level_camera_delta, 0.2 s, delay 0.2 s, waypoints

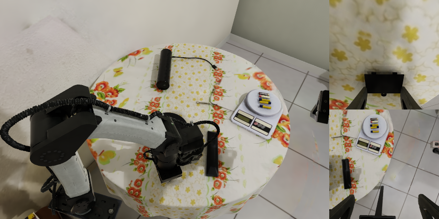R 394 400 294, 12 88 46, 97 1 -26, 93. L 7 695 282, 1 100 0, 34 0 -94, 50. Camera 712, 0 78 62, 100 0 0

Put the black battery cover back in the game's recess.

R500500500499500500501 L500440510500500500490
